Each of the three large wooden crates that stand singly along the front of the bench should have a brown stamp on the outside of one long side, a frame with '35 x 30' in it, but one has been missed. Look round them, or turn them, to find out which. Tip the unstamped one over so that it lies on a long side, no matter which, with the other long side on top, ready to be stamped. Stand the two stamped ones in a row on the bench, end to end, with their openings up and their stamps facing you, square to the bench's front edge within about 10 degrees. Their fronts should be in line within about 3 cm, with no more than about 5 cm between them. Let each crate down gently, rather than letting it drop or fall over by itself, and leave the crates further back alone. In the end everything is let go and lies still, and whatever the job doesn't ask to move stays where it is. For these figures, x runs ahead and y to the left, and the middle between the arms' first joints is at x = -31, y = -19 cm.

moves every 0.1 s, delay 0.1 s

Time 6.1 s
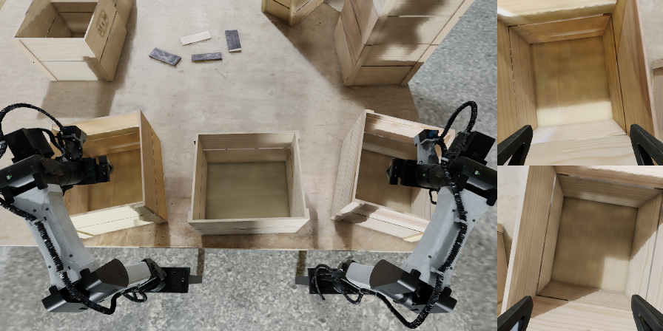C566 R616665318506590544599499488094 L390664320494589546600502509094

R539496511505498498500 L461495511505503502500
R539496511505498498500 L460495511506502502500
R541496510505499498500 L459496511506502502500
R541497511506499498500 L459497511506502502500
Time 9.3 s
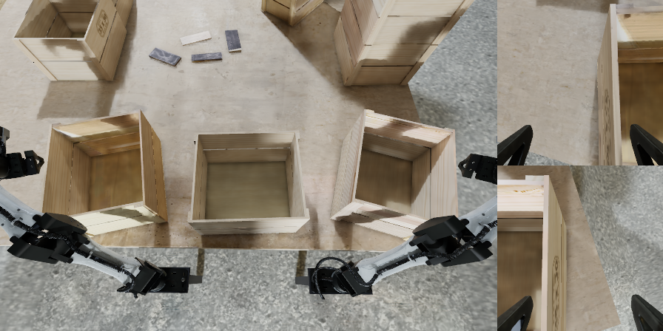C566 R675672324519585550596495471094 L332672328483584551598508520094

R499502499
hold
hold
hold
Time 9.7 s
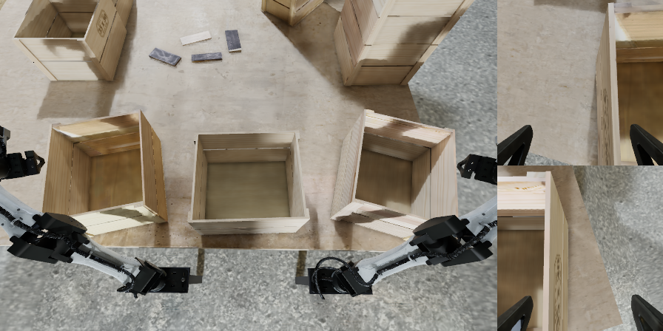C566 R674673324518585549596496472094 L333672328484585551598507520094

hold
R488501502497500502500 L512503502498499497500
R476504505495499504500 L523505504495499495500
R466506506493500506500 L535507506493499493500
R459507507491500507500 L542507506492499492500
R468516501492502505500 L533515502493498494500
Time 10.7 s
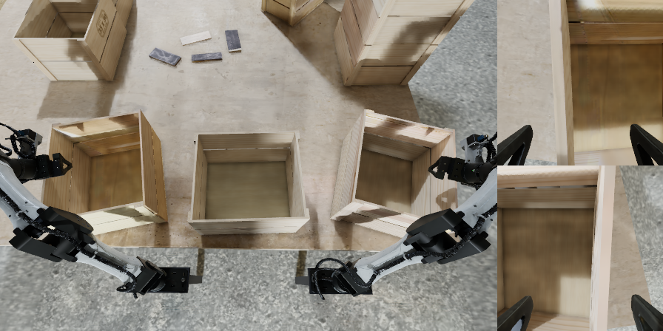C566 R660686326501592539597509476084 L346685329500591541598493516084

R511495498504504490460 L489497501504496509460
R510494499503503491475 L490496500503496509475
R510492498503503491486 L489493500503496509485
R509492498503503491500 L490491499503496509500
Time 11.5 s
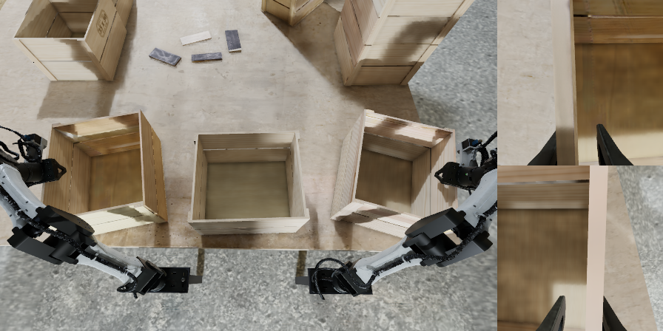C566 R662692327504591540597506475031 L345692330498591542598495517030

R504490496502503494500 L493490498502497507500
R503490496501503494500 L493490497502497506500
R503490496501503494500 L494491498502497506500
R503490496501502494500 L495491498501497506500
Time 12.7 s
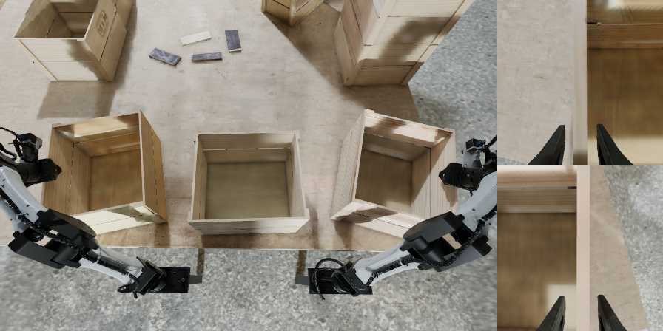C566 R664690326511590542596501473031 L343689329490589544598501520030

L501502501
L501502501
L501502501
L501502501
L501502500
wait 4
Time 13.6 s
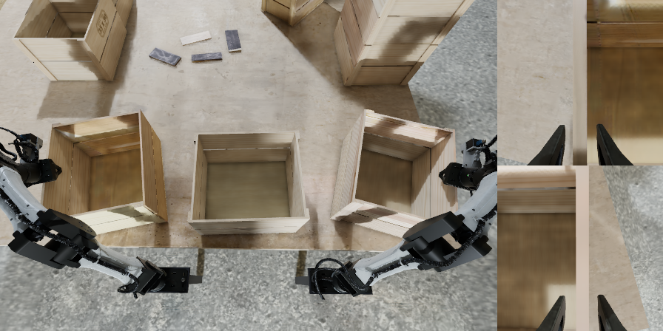C566 R664690326511590542596501473031 L343689329491590544598500520030

R500501500500500500476 L500500501500500500476
R500501500500500500476 L500500501500500500476
R500501500500500500489 L500500501500500500490
hold
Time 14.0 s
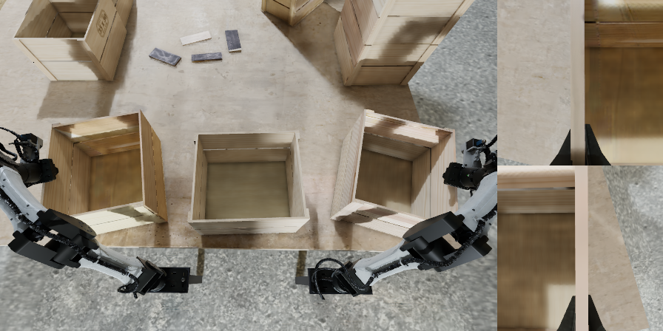C566 R664690326511590542596501472008 L343689329491590544598500520007

hold
hold
R494489505505500503493 L504488504505500496493
R489477510511500506493 L510477508510500493493
R483459514515500510494 L517459512515500489494
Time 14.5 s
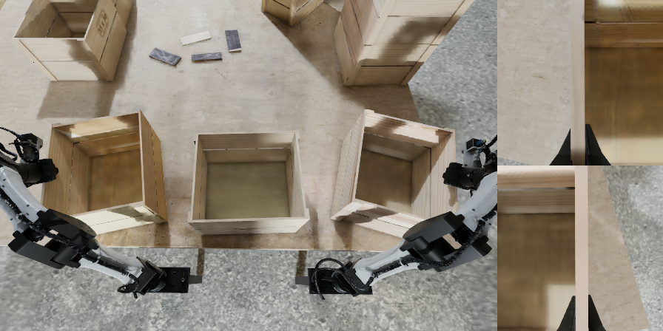C566 R664690326511590542596501472008 L343689329491590544598500520007

R476441518520500514494 L523441515519500485494
R474435515522504514494 L526436513521497485494
R471436512523507513493 L527436510523493486493
R460437508525512515493 L535436505524489484493
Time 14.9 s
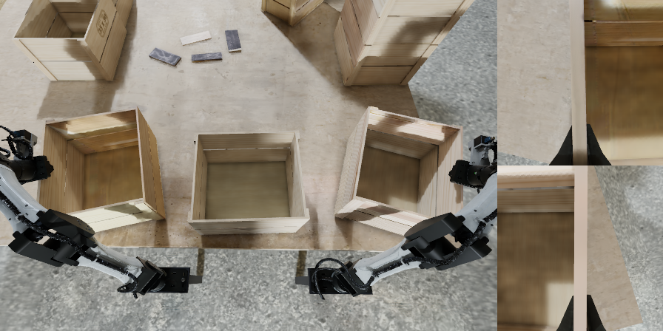C566 R666684325513590543595500470008 L342684329490589544598501521008

R457440509525509515493 L537438506524491484493
R457440510524506513493 L538439507523494485493
R462440515524502511493 L537442508522497487493
R459434513526506510493 L540434505524493487493
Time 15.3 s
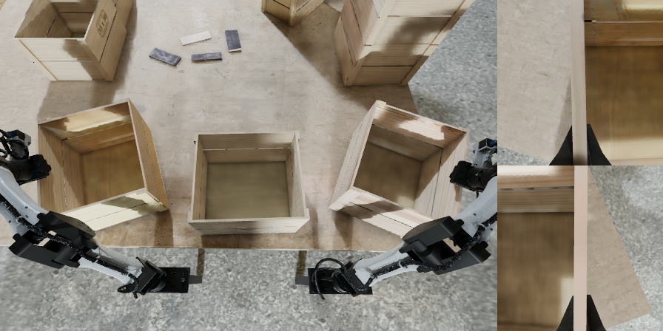C566 R663682323514589543592504461008 L342682328489589545595497530008

R460437513526505510493 L539435505524494488493
R461437513525504510493 L538436506524495489493
R465439517526501509493 L537439509524498489493
R460441513526508508493 L537443505525492490493
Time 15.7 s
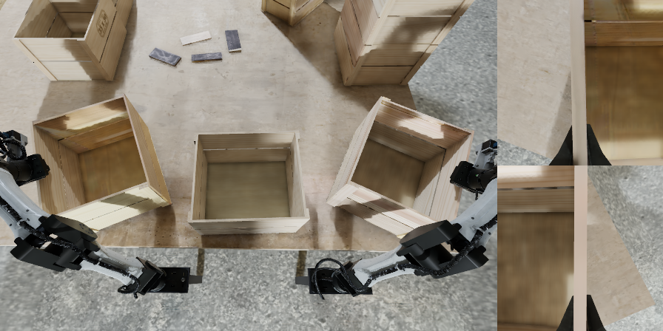C566 R662680321516589543590505456008 L343679327487588545594496535008

R454441506527514507493 L538444499526485491493
R456440507527513506493 L536443501526487492493
R464437516528508504493 L529437510527491495493
R466436520531510502493 L524434516530489498493
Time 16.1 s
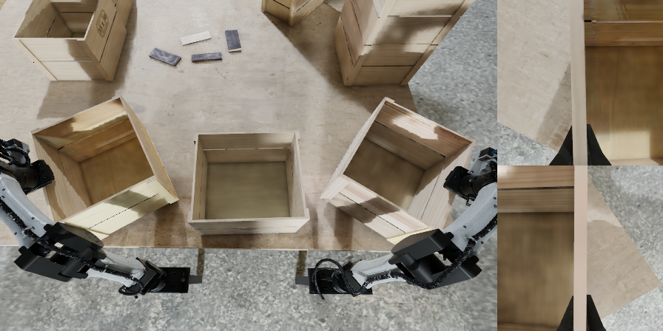C566 R655678314521590539583505444008 L348679320483589542588495548008

R462441517532515502493 L525437513531484498493
R456441511533520502493 L527437508532479499493
R464437516532515501493 L524435513531484499493
R477436524533509500493 L518434522532492501493
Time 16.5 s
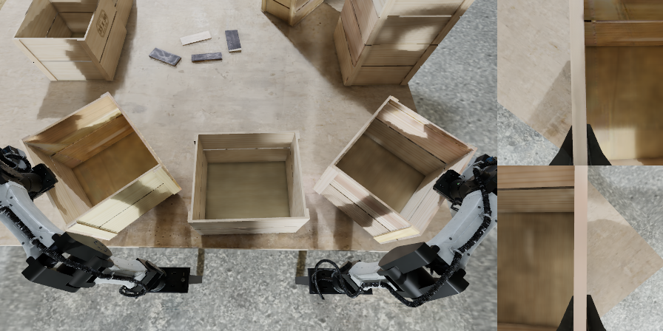C566 R646679309528589535572505431008 L352679314474589537577495564008

R480435526535511498493 L515433524534490502493
R475437522536517498493 L518434520535485503493
R468435517537522497493 L520431515536480504493
R474432522537516497493 L516429519536485505493
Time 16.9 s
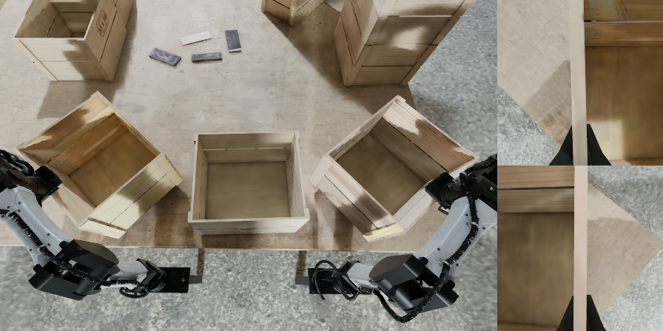C566 R642678306532589532563505423008 L355679311470589535569495572008

R485433528537510497493 L508428526536491506493
R495436533536505496493 L504431532535496507493
R498439535535503495493 L503435534534499507493
R498439535534501495493 L503435534534501507493
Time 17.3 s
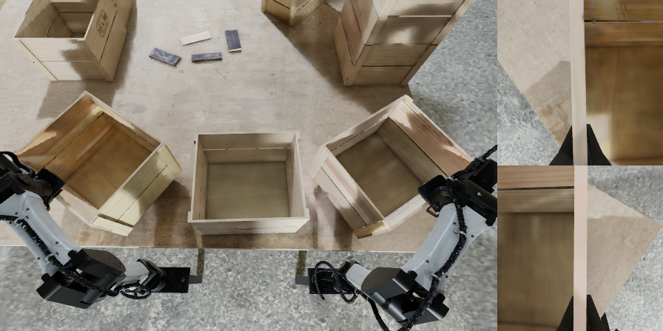C566 R637677303536588531554507416008 L357677308466588532559494580008

R498439536534500494493 L504435535534502507493
R498439536534499494493 L504436535533503507493
R491441531534506495493 L506438530533496507493
R485447526533513496493 L507443526532490506493
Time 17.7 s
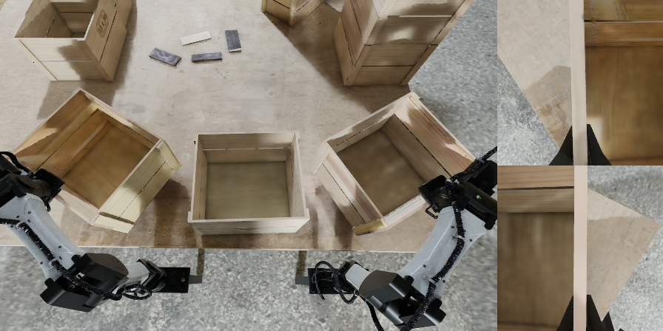C566 R636673303539586534551510415008 L358673308463586535556491582008

R482457521531519499493 L506452522531485505493
R485468514527524501493 L502461517527481504493
R492480507522529504493 L498472512524478503493
R498489503519533504493 L494481508521475501493
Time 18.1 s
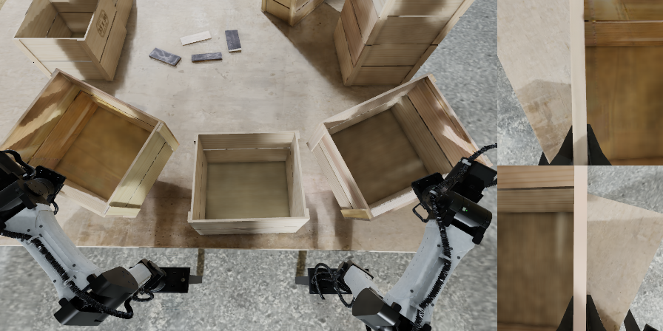C566 R625665303543580543541525412008 L366664308456579542546479586008

R504494502517535503493 L492487506519474501493
R507493502517537501493 L492487505518473501493
R510492503517538499493 L492486505519473503493
R513491505518539496493 L491484505520472504493
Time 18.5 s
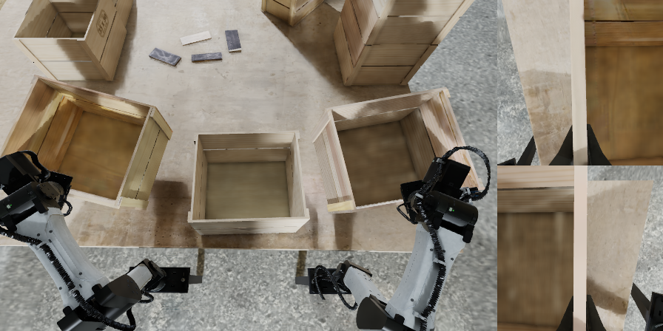C566 R616669296544585528513525404008 L371667303452582532523477594008

R517490510518536493493 L489482508521474506493
R521489513518533491493 L485480510521476508493
R527501519516526489493 L479492517520482510493
R531514524514520486493 L474505521518486511493
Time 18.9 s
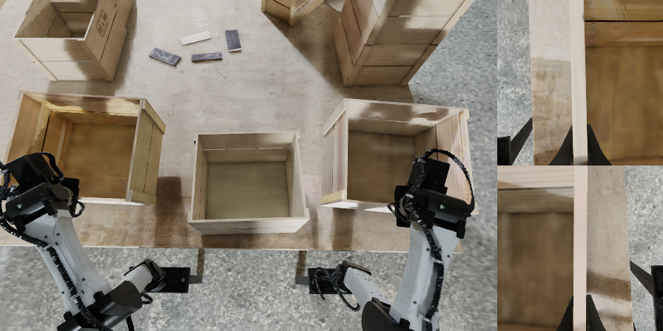C566 R611671293544588520491526404008 L376669300451584525506475597008

R533523527512514484493 L471513525516490513493
R530518521506508485493 L472511523510494513493
R527507517502504485493 L473504521506497513493
R525499516501502485493 L474499518503498512493
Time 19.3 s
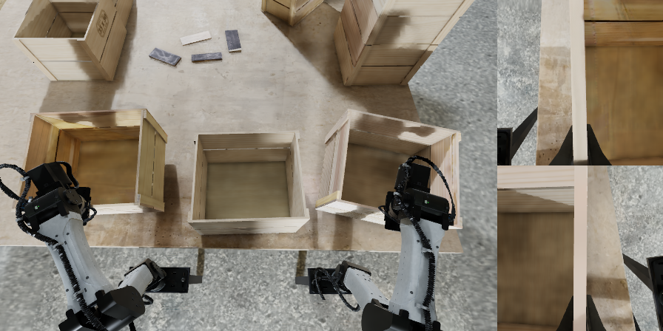C566 R610684290540591509481518403008 L378682296456588516499481598008

R524501516499500486493 L475499517501499512493
R524502515498500486493 L475500517500499511493
R522506510494499488493 L478505512496500509493
R521507507491499489493 L480509508493500507493
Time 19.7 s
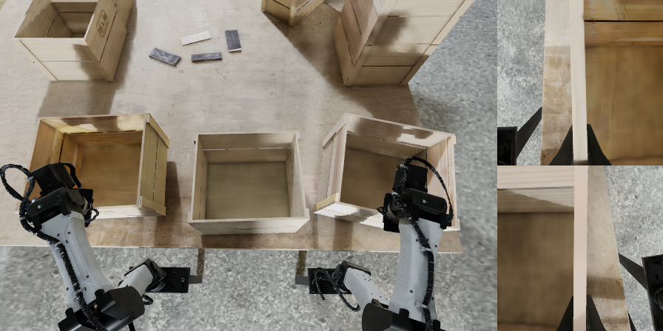C566 R610685289540592507482515403008 L378684295456589514499484599008

R520508505489498490493 L482511506491501506493
R520507507491498490493 L481509508493501507493
R520507506491498490493 L480509508493502507493
R520506507492498490493 L480508510494502508493
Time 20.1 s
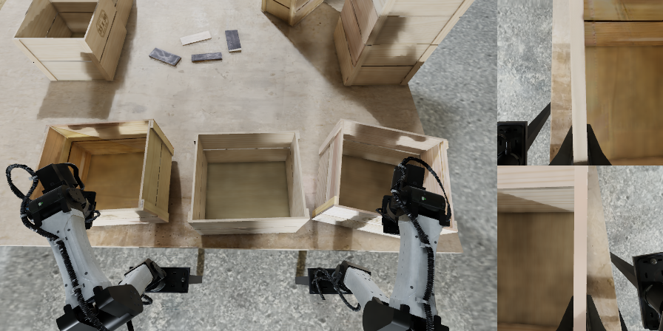C566 R609687287537593501483508402008 L380686292459591507500492600008

R520506507492498490493 L479509510494502507493
R520507507491498490493 L480510509493502507493
R520508505490497490493 L481511507492502506493
R519509503488497491493 L482512505491502506493
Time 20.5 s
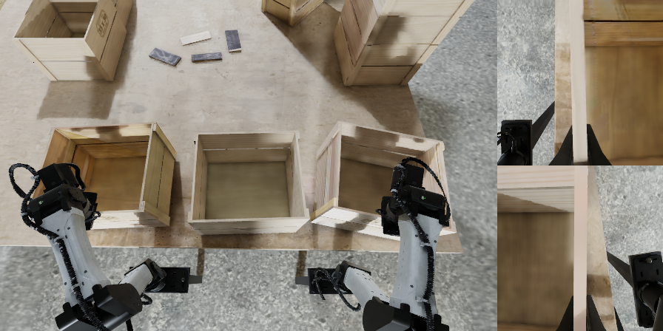C566 R608687286536593500484506401008 L381687291460592504501495600008

R519509503488497491493 L481511506492502506493
R519509503489498491493 L481510507493502507493
R519509503489498491493 L481510507493502506493
R519509503489499491493 L481510507493502506493
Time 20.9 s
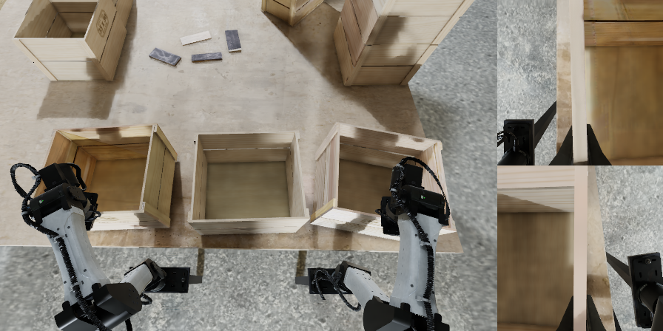C566 R608687286536593499485505401008 L381687291460592504501496600008

R519509503490499491493 L481510507493502506493
R519509503490499491493 L481510507493502506493
R518508502490499491493 L482510506494501506493
R518508501491499492493 L486508504495501505493
R516507500491499492493 L492506500496500504493
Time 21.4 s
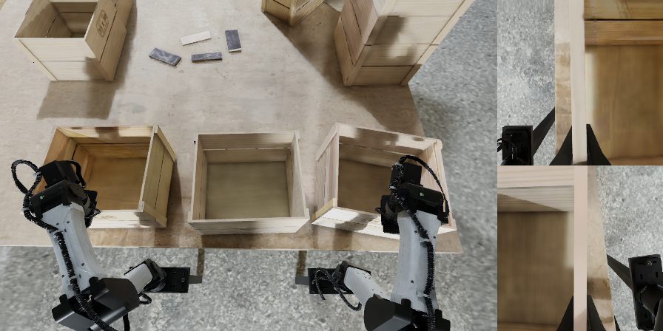C566 R610688288538592497486503401008 L377689294458591503503498600008

R512504496492499493493 L495504496496500503493
R508501493493499495493 L496503495496500502493
R507500491494499495493 L496502494496500502493
R507500491494499495493 L497502495496500502493
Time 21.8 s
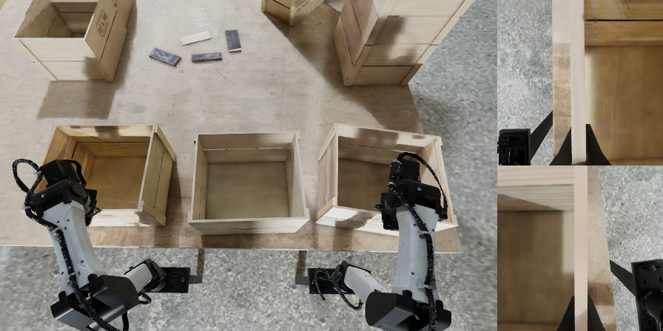C566 R611689289540592496486502401008 L377689294457590503503498600008

R507500492494499495493 L497502495496500502493
R507500492494499496494 L497502495496500502493
R507500492494499496494 L498502495496500502493
R506500492494499496493 L498502495496500501493
R506501492494499496494 L499502495497500500493
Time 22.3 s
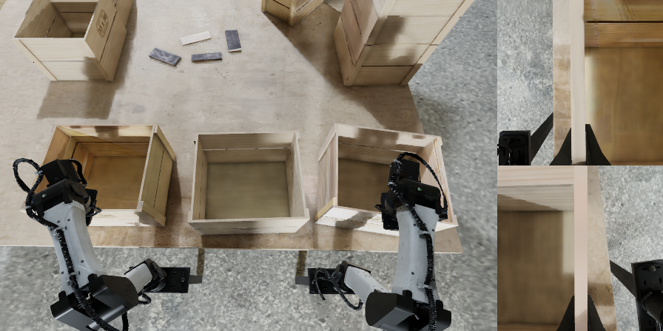C566 R612689289541591496487502401008 L376689294456590502503499600007

R504500492495500497494 L500502495
R503501492495500498494 L500502495
R502501493496500499494 L501502495
R501500493496500499494 L501502495
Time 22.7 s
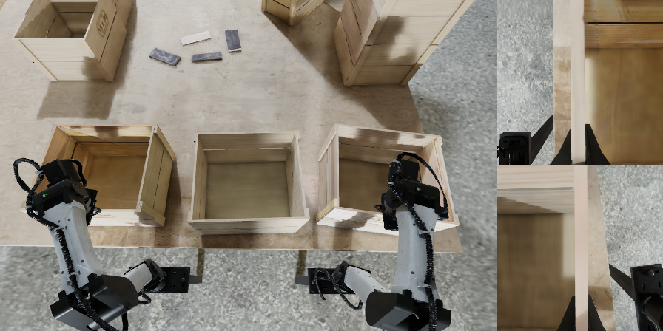C566 R612689289543590495487501401008 L376689294455589502503499600007

R500500493497500500494 L501502495
R500501494497500500494 L501502495
R499501494497500501494 L501502496
R498501494 L501502496
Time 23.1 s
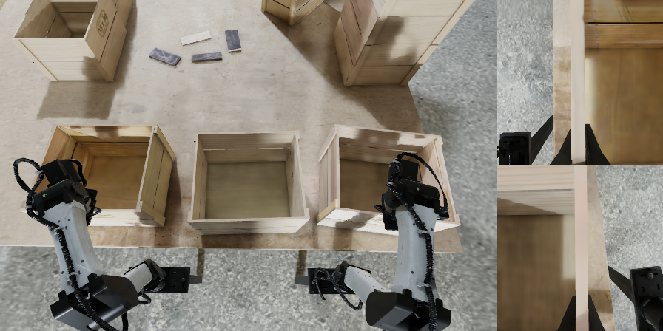C566 R613689289544590495488500401007 L376689294455589502503499600007

R498501494 L501502496
R486506489495501509494 L513506487494500493494
R474511484493501517494 L524511477490501487494
R474511484494501517522 L524511478490501487522
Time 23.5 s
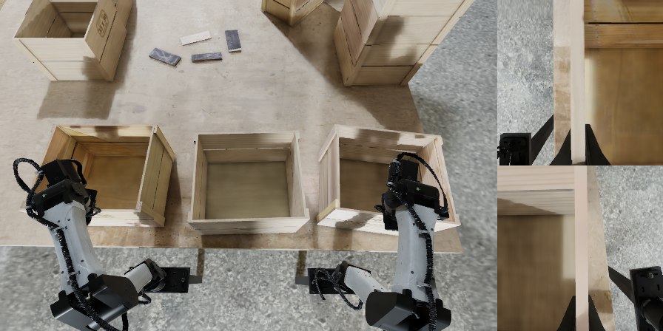C566 R613689289544590495488500401007 L376689294455589502503500600007

R475510485494501516522 L524511478490501487522
R475510486494501516516 L524510479491501487516
R473511487495500517500 L525511482491502487500
R473511487495500517500 L526511482491502487500
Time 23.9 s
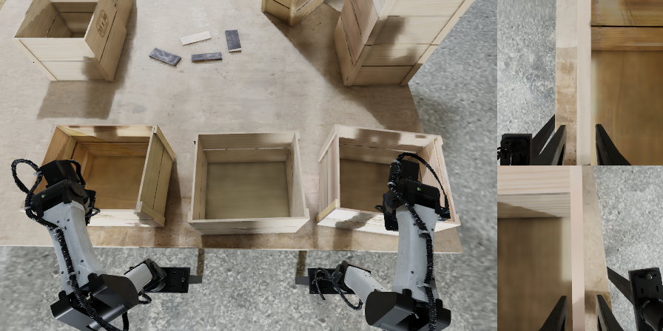C566 R614689288545589494487500401028 L375689294454589501502500600028

R472511488495500517500 L526511482491502487500
R473495490496500517521 L526494483492502487521
R475479493498500516521 L524478485493502488521
R479471500503500513511 L520462489494501490511
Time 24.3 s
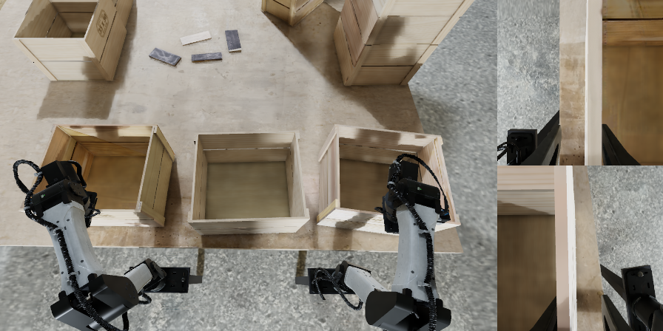C566 R613688286543590490487495401043 L377688292456590498502503600043

R480474503507500510500 L518459489494501490500
R480486500505499510500 L519471486492501489500
R481486501507499508500 L523485485492505489517
R482481504510498506500 L527494487492508488517
